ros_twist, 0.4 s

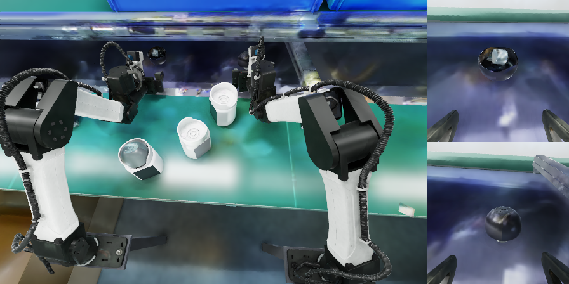R 607 -115 57, 94 16 -31, 17 -99 1, 93. L 592 256 41, 95 -9 -31, -8 -100 3, 93. Camera 62 -37 601, 42 5 -91, 6 -100 -3

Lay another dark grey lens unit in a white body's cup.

right_twist: {linear: {x: 0.025, y: 0.009, z: -0.007}, angular: {x: -0.01, y: 0.00, z: 0.00}}
right_gripper: {position: 0.094}
left_twist: {linear: {x: 0.027, y: 0.000, z: -0.013}, angular: {x: 0.01, y: -0.02, z: 0.00}}
left_gripper: {position: 0.094}
